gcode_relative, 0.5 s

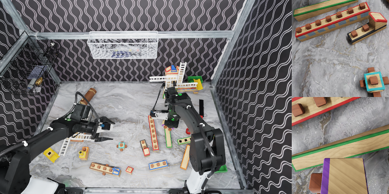R 334 -228 121, 8 4 -100, 97 -25 7, 32. L 282 83 137, 12 -79 -61, -96 6 -27, 77. Camera -101 -108 914, 62 1 -79, 1 -100 -1

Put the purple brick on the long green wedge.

T1 G91 G1 X-11.7 Y-65.9 Z-5.5 A-16.2 B2.9 C10.1 S0.0
